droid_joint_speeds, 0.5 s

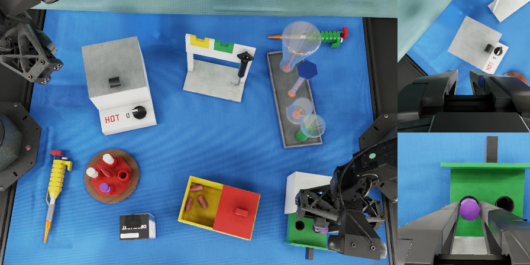R joints 20 -12 56 40 41 -94, -162 -255 71, -45 5 -89, 11 99 0, 17. L joints 20 -38 32 13 75 -23, 123 264 272, 34 -24 -91, -73 -68 -9, 16. Camera -180 4 819, 27 0 -96, 3 -100 1

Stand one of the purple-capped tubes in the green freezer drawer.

[0.00, 0.00, 0.01, 0.00, -0.02, -0.01, 0.53, 0.00, 0.00, 0.00, 0.00, 0.00, 0.00, 0.77]
